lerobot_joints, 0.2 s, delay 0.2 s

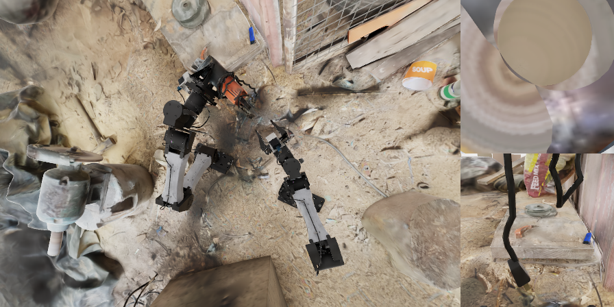R joints 43 54 17 35 -14 -1, 216 29 245, 54 84 -3, 84 -54 0, 64. L joints 8 49 64 -20 18 -111, 306 222 432, 98 -18 -8, 14 36 92, 54. Camera 167 -50 1118, -11 18 -98, 39 -90 -21
{"right_j1.pos": 43.4, "right_j2.pos": 53.6, "right_j3.pos": 16.9, "right_j4.pos": 34.6, "right_j5.pos": -13.7, "right_j6.pos": -1.0, "right_grip.pos": 67, "left_j1.pos": 7.7, "left_j2.pos": 49.0, "left_j3.pos": 64.2, "left_j4.pos": -20.2, "left_j5.pos": 18.0, "left_j6.pos": -110.8, "left_grip.pos": 57}

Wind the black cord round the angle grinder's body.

{"right_j1.pos": 47.3, "right_j2.pos": 52.7, "right_j3.pos": 18.3, "right_j4.pos": 33.5, "right_j5.pos": -8.3, "right_j6.pos": -0.3, "right_grip.pos": 64, "left_j1.pos": 9.0, "left_j2.pos": 50.0, "left_j3.pos": 64.9, "left_j4.pos": -6.7, "left_j5.pos": 21.5, "left_j6.pos": -114.3, "left_grip.pos": 14}
